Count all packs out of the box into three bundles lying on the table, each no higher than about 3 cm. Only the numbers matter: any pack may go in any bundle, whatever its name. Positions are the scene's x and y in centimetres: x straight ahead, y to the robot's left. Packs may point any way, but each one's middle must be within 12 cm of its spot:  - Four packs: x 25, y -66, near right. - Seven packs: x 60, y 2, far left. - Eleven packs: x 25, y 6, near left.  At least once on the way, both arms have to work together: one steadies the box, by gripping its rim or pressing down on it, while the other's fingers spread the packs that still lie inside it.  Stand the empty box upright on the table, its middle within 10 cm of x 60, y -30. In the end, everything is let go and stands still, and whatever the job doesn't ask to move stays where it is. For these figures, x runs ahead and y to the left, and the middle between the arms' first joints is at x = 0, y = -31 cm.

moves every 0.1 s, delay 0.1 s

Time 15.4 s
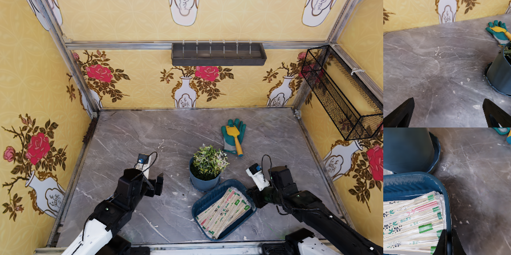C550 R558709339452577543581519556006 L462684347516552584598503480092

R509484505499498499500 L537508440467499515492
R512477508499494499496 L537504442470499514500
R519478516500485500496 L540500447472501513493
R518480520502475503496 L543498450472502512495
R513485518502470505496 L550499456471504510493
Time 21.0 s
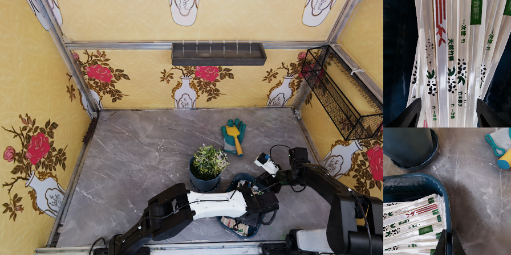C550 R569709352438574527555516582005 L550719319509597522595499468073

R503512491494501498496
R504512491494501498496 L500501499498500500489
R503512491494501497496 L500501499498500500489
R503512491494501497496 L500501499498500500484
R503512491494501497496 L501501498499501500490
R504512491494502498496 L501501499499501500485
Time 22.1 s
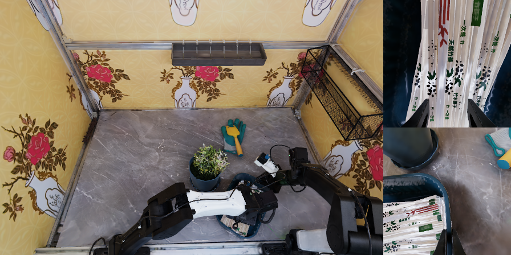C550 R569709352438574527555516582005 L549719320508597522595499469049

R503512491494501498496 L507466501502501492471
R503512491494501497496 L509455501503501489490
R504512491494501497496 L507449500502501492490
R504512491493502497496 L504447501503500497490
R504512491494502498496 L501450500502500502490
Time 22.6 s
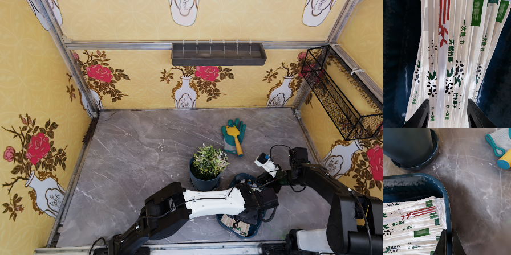C550 R569709352438574527555516582005 L551714319512597521595495469048

R503511491494501498496 L497455499502500505490
R504511491494501498496 L491469498502500508490
R503512491493501498496 L490481499502500509490
R503512491493501498496 L490490500502500508490
R503512490494501497496 L491492501503500506490
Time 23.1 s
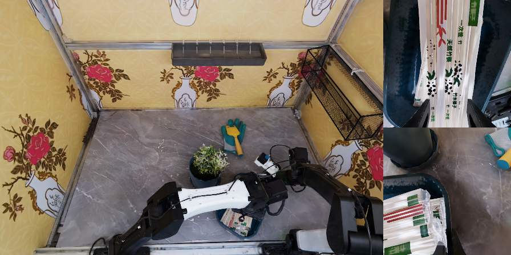C550 R569709352438574528555516582005 L552702319510598519595497469047

R504512491494501497496 L492492501503500504490
R504511491494501498496 L496490502504500502490
R503511491494501498496 L498490503504500501490
R503511490494501498496 L498490503504500501490
R503512490494501497496 L499491503504500501490
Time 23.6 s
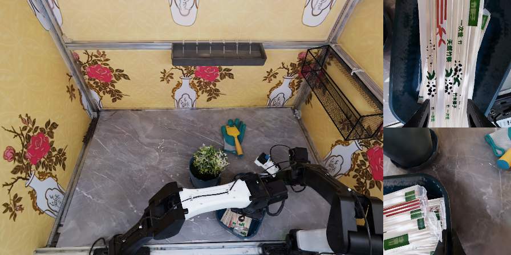C550 R569709352438574528556516582005 L550701319506598519595500469047

R504512491494501497496 L499494501
R504512491494501497496 L500497500
R503511491494501498496
R503511491494501498496
R503511491494501498496
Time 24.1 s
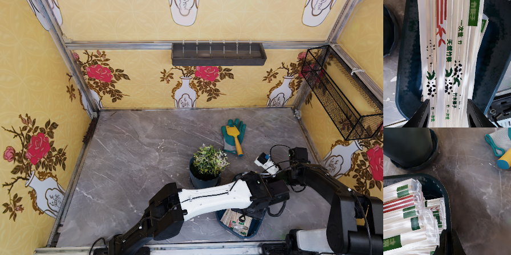C550 R569709352438574528556516582005 L550700319505597522595502468047

R504511491494501497496
R504512491494501497496
R504511491494501497496 L498493498
R503511491494501498496 L494485496
R503511491494501498496 L479474486500506499490
R503511491494501498496 L464465477500512499490
R504511491494501497496 L444457466500520498490
R504512491494501497496 L437449462500526495490
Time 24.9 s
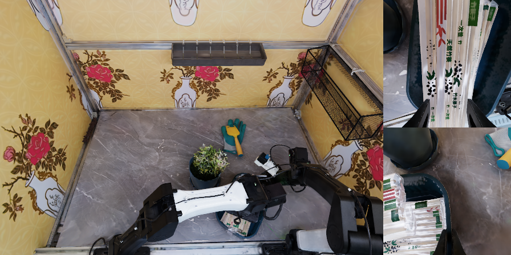C550 R569709352438574528555516582005 L545699317502598521594506465047

R504512491494501497496 L428456468499527494490
R503511490494501498496 L425468475499525494490
R503511491494501498496 L421484487498518496490
R503511491494501498496 L421492494498512497490
R504511491494501497496 L421498505498508497490
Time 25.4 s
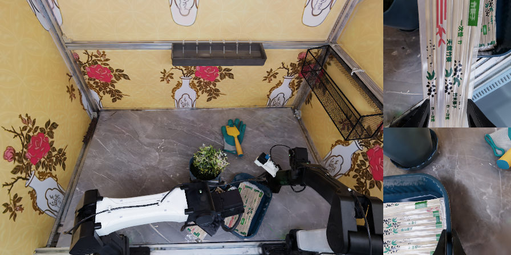C550 R569709352438574528556516582005 L511683304510597520580504440047

R504512491493501497496 L419502509498506498490
R503510491494501498496 L417508512498506498490
R503509492495501498496 L418513513498507499490
R502508493496501498496 L421519515498504499490
R502507494496501498496 L425523516497501499490
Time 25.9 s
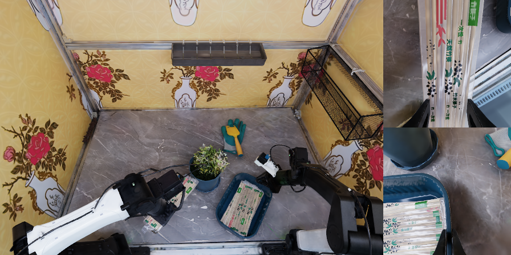C550 R569709352438574528555516582005 L476684311512597521582502443047

R502506496497501499496 L430528518497500499490
R502505496 L434530520498501498490
R502505496 L440532524500504496490
R502505496 L444532531503505495490
R502505496 L446532538506505495490
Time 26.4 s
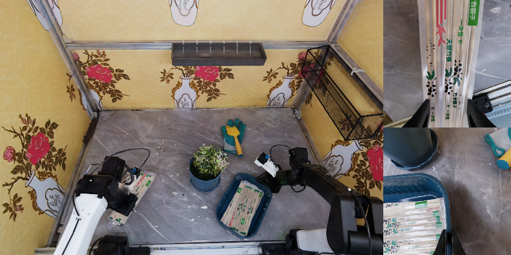C550 R569709352438574528555516582005 L445694318505598517592502462047

R502505496 L445531542509504496490
R502505496 L450529541511503497490
R502505496 L455528539511501498490
R501504496 L468524533512502499490
R501504496 L476524528511501499490
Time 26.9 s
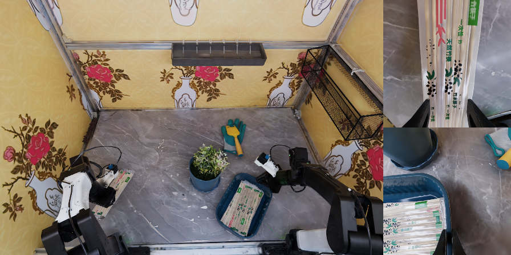C550 R569709352438574528555516582005 L420708327507599512595497470047

R501504496 L485524523511502499490
R501504496 L491527517509502499490
R501504496 L497526512508502498490
R501504496 L500522511508502498490
R501504496 L502512510508502498490
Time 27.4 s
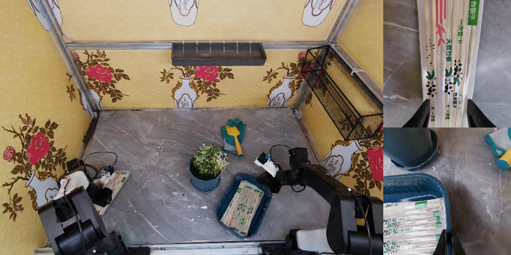C550 R569709352438574528555516582005 L413720333506599515595498470047

R501504496 L502506508507502498490
R501504496 L503503504506501498490
R501504496 L504503502505501498490
R501504496 L505502501504501497490
R501504496 L505502501504501497490
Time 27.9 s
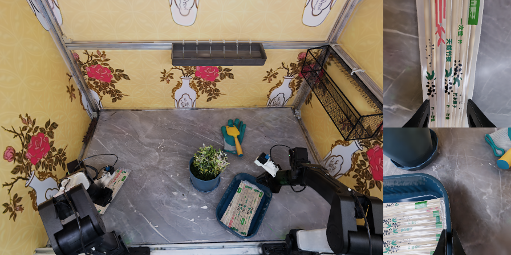C550 R569709352438574528556516582005 L412722335506598519595500469047

R501504496 L505501500503501498490
R501504496 L504500501502501498514
R501504496 L504498501501501499511
R501504496 L501491504504500501509
R501504496 L499483506507500504500
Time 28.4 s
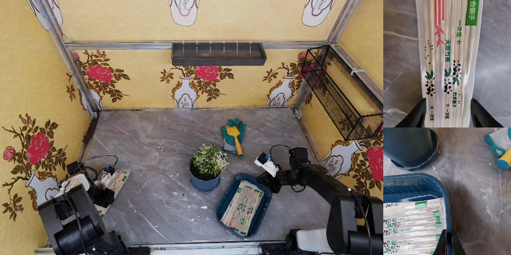C550 R569709352438574528555516582005 L412723335507597521595500468058

R501504496 L495470510512500507500
R501504496 L493461512516500510500
R501504496 L502466507511500507500
R501504496 L511474500505501503500
R501504496 L528476490499501499500
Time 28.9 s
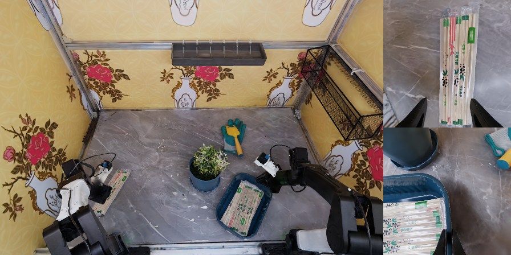C550 R569709352438574528556516582005 L411711338498593537594515469058

R501504496 L541471484496501498500
R501504496 L553459479496501498500
R501504496 L557451475495499498500
R501504496 L562454470494497498495
R501504496 L564461465491495498495
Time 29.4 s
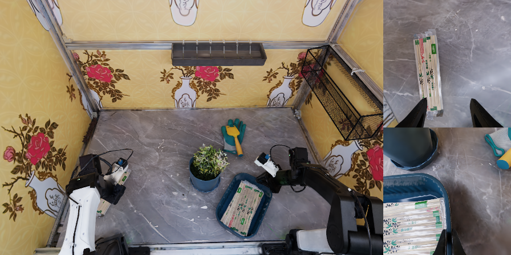C550 R569709352438574528556516582005 L432697334504593538590514458057

R501504496 L565473461490493499486
R501504496 L563479462490491500489
R501504496 L562484466492489500483
R501504496 L561485470495486501488
R501504496 L562487477497485501482
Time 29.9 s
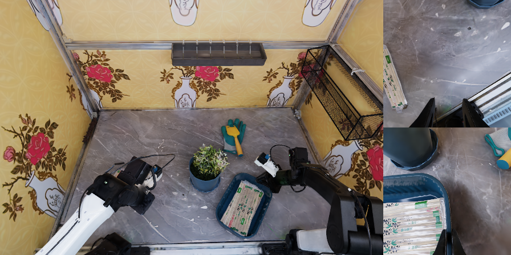C550 R569709352438574528556516582005 L465687319512596526582505443034

R501504496 L566487481498485500488
R501504496 L570487486500487499483
R501504496 L574488490500489497489
R501504496 L578491495502490496488
R501504496 L583494500503490496494
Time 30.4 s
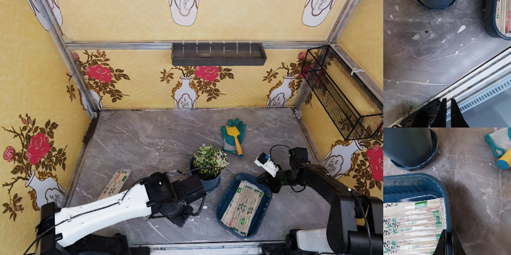C550 R569709352438574528556516582005 L494686308508598516582502443003

R501504496 L586501507504490496500
R501504496 L587506512505489497500
R501504496 L585511521505489497500
R501504496 L583514526506489497500
R501504496 L576518528506490498500
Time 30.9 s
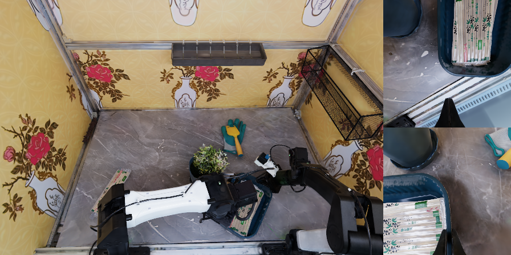C550 R569709352438574528556516582005 L528689310508598515586501449000

R501504496 L569522527505491499500
R501504496 L549532522503493496500
R501504496 L530542516501494494500
R501504496 L512546509500496493500
R501504496 L511545509499496490500
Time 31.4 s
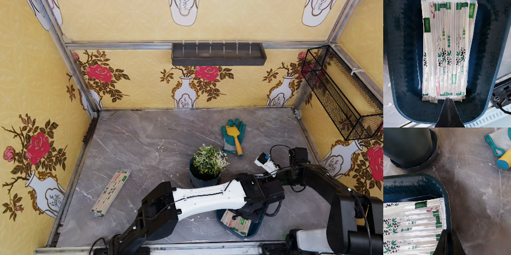C550 R569709352438574528556516582005 L549703316510598515589498454000

R501504496 L514531510500496488500
R501504496 L517516509501497487500
R501504496 L519500509503497488500
R501504496 L516493508504497490500
R501504496 L512489508504497493500
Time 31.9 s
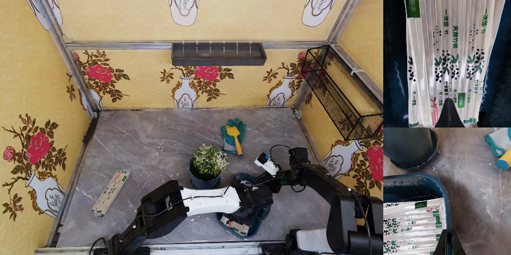C550 R569709352438574528556516582005 L549717317515598511589491455000

R501504496 L508489507504497495500
R501504496 L506489507503497496500
R501504496 L505489506503497496500
R501504496 L505489506503497497500
R501504496 L504491506503498497500
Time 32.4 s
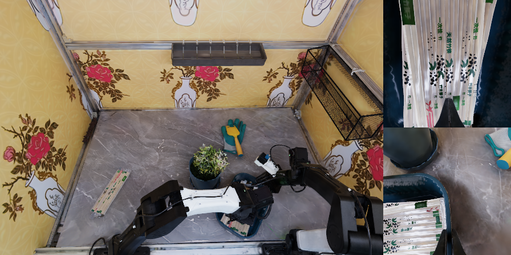C550 R569709352438574528556516582005 L551717317519597512589489456000

R501504496 L502494505502498499500
R501504496 L502497504
R501504496 L501498503
R501504496 L501499502
R501504496
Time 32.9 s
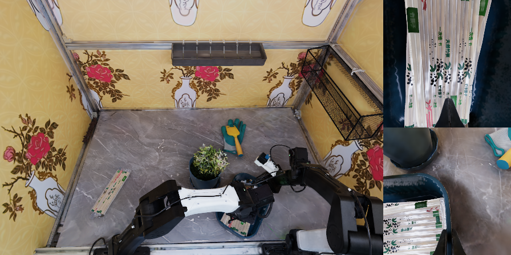C550 R569709352438574528556516582005 L552715319520597515590487458000

R501504496
R501504496 L499502499
R501504496 L498502499
R501504496 L498503499
R501504496 L498503499
R501504496 L499502499
R501504496 L499502499
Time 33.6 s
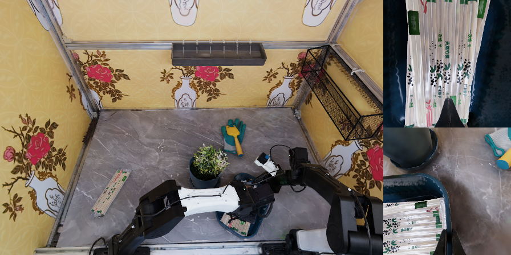C550 R569709352438574528556516582005 L552714319520597515590488458000

R501504496 L499502500
R501504496 L500502500
R501504496 L500508499500502500500
R501504496 L500513498500504500500
R501504496 L500518498500504500500
R501504496 L500522497499503500500
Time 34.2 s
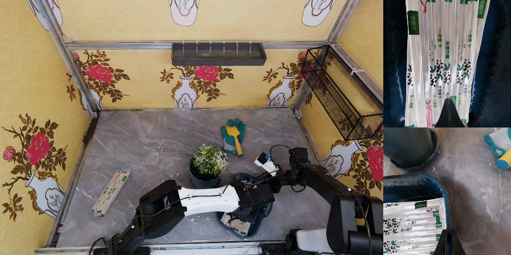C550 R569709352438574528556516582005 L552714319521597515590488457000

R501504496 L500519497
R501504496 L501516498
R501504496 L500514498
R501504496 L499514497499503501500
R501504496 L498514497499503502500
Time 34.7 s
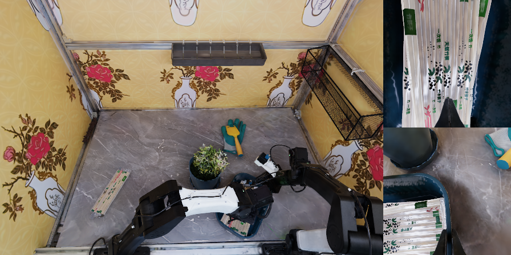C550 R569709352438574528556516582005 L552716319522596516589487457000

R501504496 L497515497499502502500
R501504496 L498512497
R501504496 L499509497
R501504496 L500505498
R501504496 L500504498
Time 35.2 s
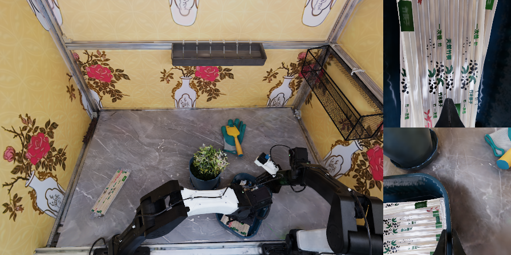C550 R569709352438574528555516582005 L551719319521597515589487455000

R501504496 L500504498
R501504496 L500503498
R501504496 L500503498
R501504496 L500503498
R501504496 L500503499
R501504496 L499503499
R501504496 L499503499
R501504496 L499503499
R501504496 L499503500
R501504496 L499502500
R501504496 L499502500
R501504496 L499502499
R501504496 L499502500
R501504496 L499502500
R501504496 L499502500
R501504496 L499503500499500501514
R501504496 L499504500499500501508
R501504496 L498504500499500501510
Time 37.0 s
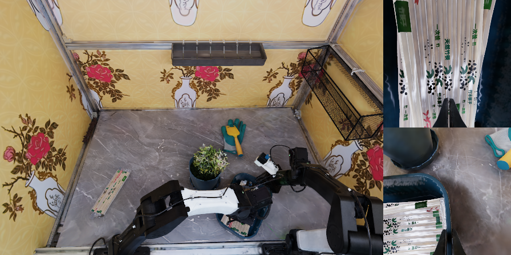C550 R569709352438573528555515582005 L552719318523596514588486455007

R501504496 L495504501
R501504496 L496504501500500503509
R501504496 L495504502500500503506
R501504496 L494504503501500504510
R501504496 L493504504501500504507
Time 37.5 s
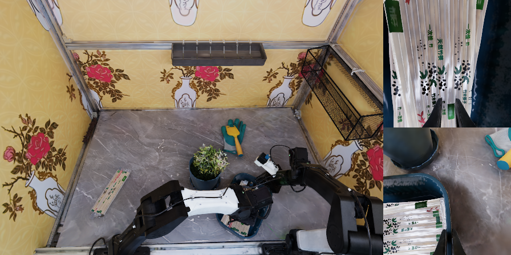C550 R569709352438573528555515582005 L554719318525596513588484455020

R501504496 L492504504501499505500
R501504496 L491504505502499505500
R501504496 L493495505502499503500
R501504496 L494486506503499501500
R501504496 L496475506504499498500
R501504496 L497465507505499495500
R501504496 L497461507505499495500
R501504496 L498457507505499494500
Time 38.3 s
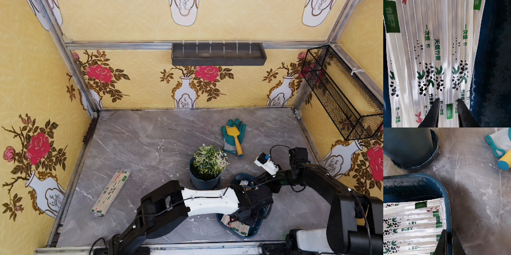C550 R569709352438573528555516582005 L554719318525596512587483455025

R501504496 L496458508506499496505
R501504496 L494459509507499499505
R501504497 L487459512509499505514
R501504497 L483459515511499511511
R501504497 L481462516512500515516
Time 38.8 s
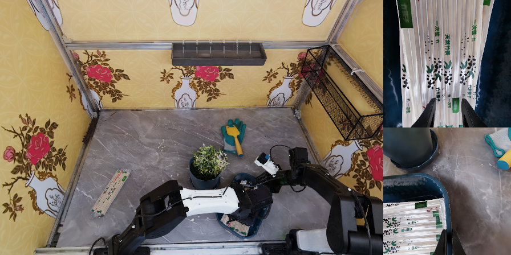C550 R569709352438573528555516582005 L551716318519597514589489455037

R501504497 L476472515512500519511
R501504497 L474490512509500517509
R501504497 L475499509507500514500
R501504497 L483499506506500508500
R501504497 L490498506506500504500
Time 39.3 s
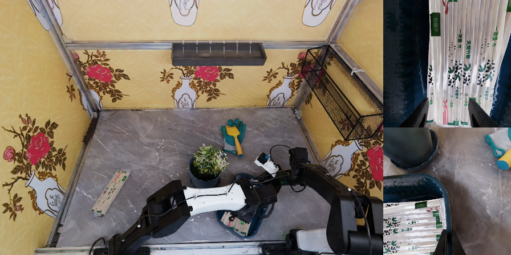C550 R569709352438573528555516582005 L546715322503598520589506455053

R501504497 L494493505505501502500
R501504497 L497489505505501500500
R501504497 L500484505505501499500
R501504497 L500483505505501498500
R501504497 L500483505505500498500
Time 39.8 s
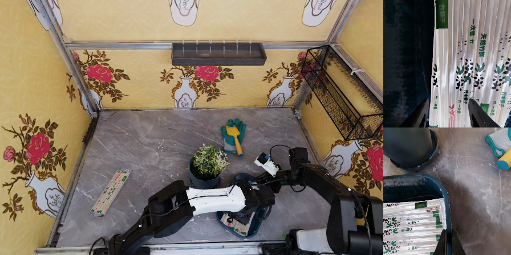C550 R569709352438573528555516582005 L543718322498598521589511455053

R501504497 L500483505505500498500
R501504497 L500483505505500498500
R501504497 L500484504504500498500
R501504497 L500485504503500498500
R501504497 L501486502501500497500
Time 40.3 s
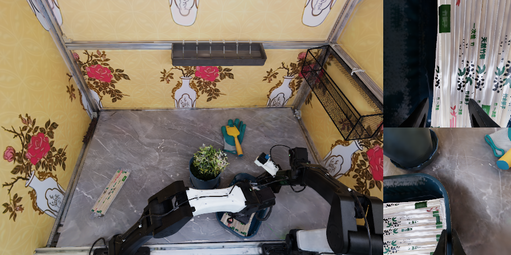C550 R569709352438573528555516582005 L543717323498597524588513455053

R501504497 L501489500
R501504497 L501495499
R501504497
R501504497 L499503499
R501504497 L499503499
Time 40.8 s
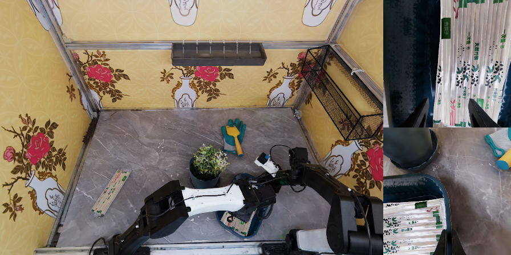C550 R569709352438573528555516582005 L544714323501597526589511455053

R501504497 L500503499
R501504497 L500503498
R501504497 L500503498
R501504497 L501503498
R501504497 L500502499
R501504497 L500502499
R501504497 L500502500
R501504497
R501504497
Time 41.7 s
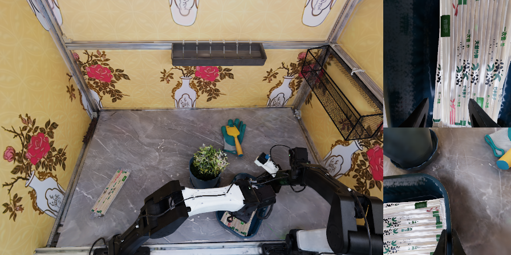C550 R569709352438573528555516582005 L544714323501597525589511455053

R501504497 L505502498499500497484
R501504497 L509502495498501494484
R501504497 L515503492496501488466
R501504497 L520502490495501484474
R501504497 L522496491495500482475
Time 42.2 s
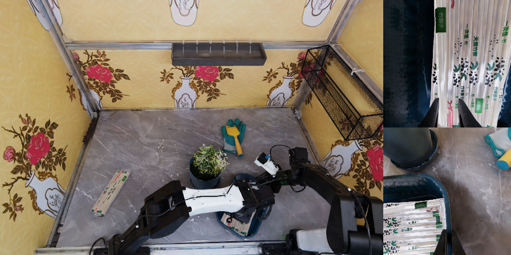C550 R569709352438573528555516582005 L544717321503598522589508454019

R501504497 L525487494496500481488
R501504497 L521484497498500485500
R501504497 L516486499500499489500
R501504497 L511494500500499492500
R501504497 L508501501501499493500
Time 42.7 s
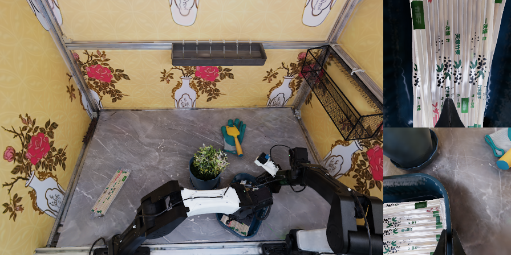C550 R569709352438573528555516582005 L548718319514597517588495453000

R501504497 L506506501501499494500
R501504497 L507507501501499495500
R501504497 L507506501501499495500
R501504497 L506505501500499496500
R501504497 L506505501500499496500
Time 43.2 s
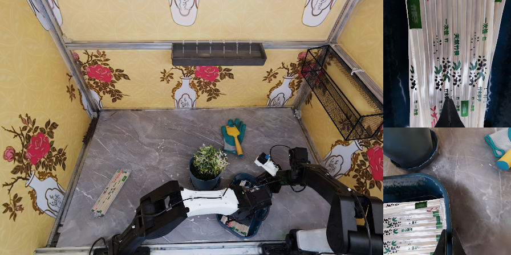C550 R569709352438573528555516582005 L549719319517597517588493453000

R501504497 L506505501500499497500
R501504497 L505505501500499497500
R501504497 L505505501500499497500
R501504497 L504505501500499497500
R501504497 L504505500
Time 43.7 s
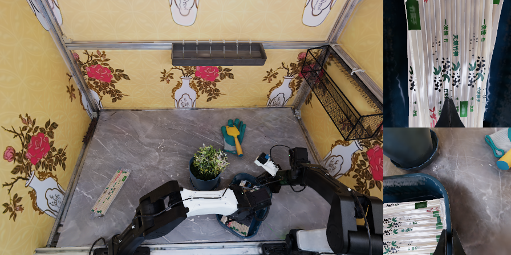C550 R569709352438573528555516582005 L549719319518597518588492453000

R501504497 L504505500
R501504497 L504505500
R501504496 L503505500
R501504497 L501505500
R501504497 L500505500
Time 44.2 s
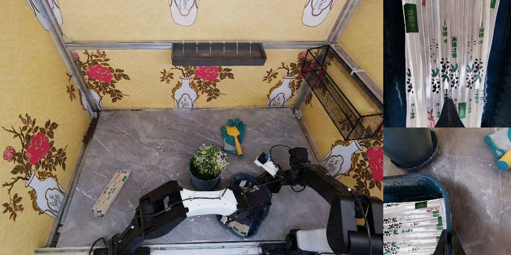C550 R569709352438573528555516582005 L550719319520596518588490453000

R501504497 L500505500
R501504497 L500505499
R501504497 L500505499
R501504497 L499505499
R501504497 L499505499
R501504497 L499505499
R501504497 L499505499499499501514
R501504497 L499505499499499501508
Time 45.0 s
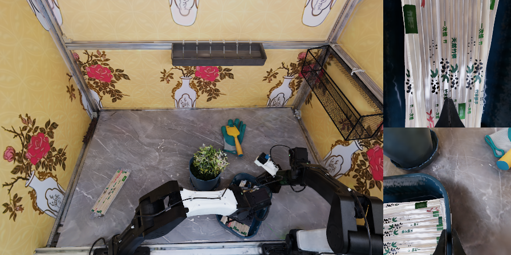C550 R569709352438573528555516582005 L551719319521596518588490453000

R501504497 L498505499500499502511
R501504497 L494505499500499503500
R501504497 L494505499500500504511
R501504497 L492505500500500504507
R501504497 L491505499500500505511
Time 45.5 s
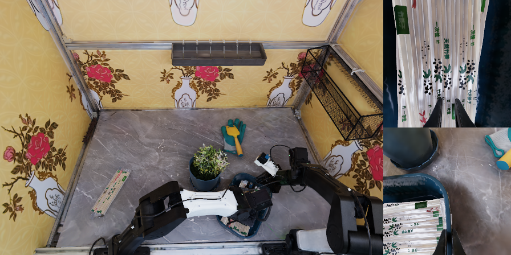C550 R569709352438573528555516582005 L553719318524595518587487453019

R501504497 L491505499500500504507
R501504497 L490505499500499505500
R501504497 L489505500500499505500
R501504497 L489505500500499505500
R501504497 L490505500500499505500
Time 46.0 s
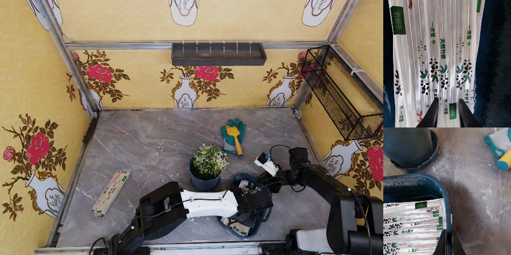C550 R569709352438573528555516582005 L553718318525595518587486453027

R501504496 L490505500500500505500
R501504497 L490505500500500505500
R501504497 L490505500500499505500
R501504497 L490505500500500505500
R501504497 L490505500500500505500
R501504497 L490505500500500505500
R501504497 L490505500500499505500
R501504497 L490505500500500505500
R501504496 L490505500500500505500
R501504497 L490505499500500505506
R501504497 L490505499500500505506
R501504497 L489504499500499505510
R501504497 L489504499500499505507
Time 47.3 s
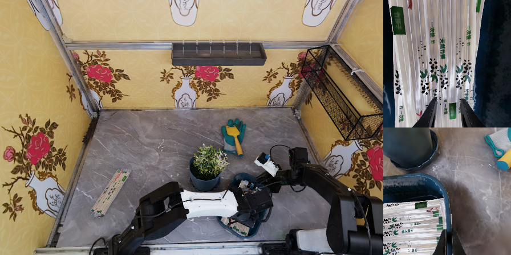C550 R569709352438573528555516582005 L553718318525595518587487453034

R501504497 L489503498500500504509
R501504497 L495499498500500501506
R501504497 L496499498
R501504496 L497499497
R501504497 L498499497
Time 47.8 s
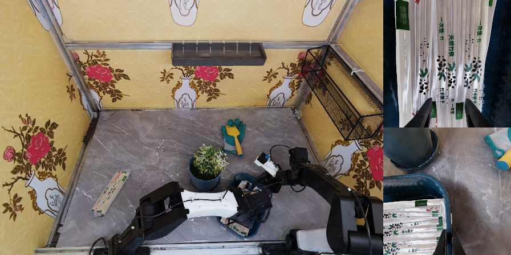C550 R569709352438573528555516582005 L551720318521596519588490454044

R501504497 L498499497
R501504497 L498499497
R501504497 L498499497
R501504497 L498499497
R501504497 L498499497
R501504497 L498499497
R501504497 L498499497
R501504497 L498499497
R501504497 L498499497
R501504496 L498499497
R501504496 L499489497499501498500
R501504496 L501479498500501496500
R501504497 L502474498500501494500
R501504497 L503470498501501493500
R501504497 L503470498501500493500
R501504497 L506470499501500493500
